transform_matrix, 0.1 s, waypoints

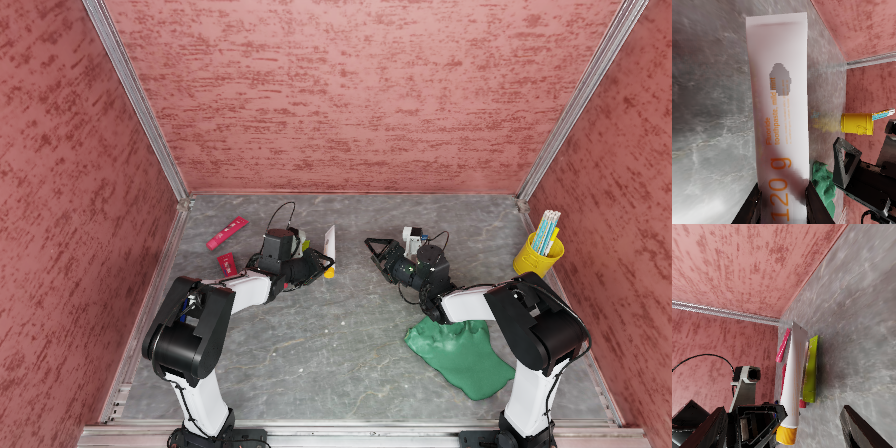R 423 -34 139, 67 71 -19, 7 -32 -95, 76. L 406 83 99, 48 -70 -53, 5 -58 82, 25. Camera -113 64 898, 64 0 -77, 0 -100 1
right matrix: 0.735 0.072 0.674 0.423 -0.624 -0.318 0.714 -0.034 0.266 -0.945 -0.189 0.139; gripper: 0.076
left matrix: 0.875 0.054 0.481 0.406 0.421 -0.576 -0.701 0.083 0.239 0.816 -0.526 0.099; gripper: 0.025

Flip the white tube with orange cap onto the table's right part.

right matrix: 0.789 0.038 0.613 0.436 -0.601 -0.162 0.783 -0.018 0.129 -0.986 -0.106 0.143; gripper: 0.075
left matrix: 0.852 -0.004 0.523 0.411 0.501 -0.286 -0.817 0.053 0.153 0.958 -0.242 0.150; gripper: 0.000
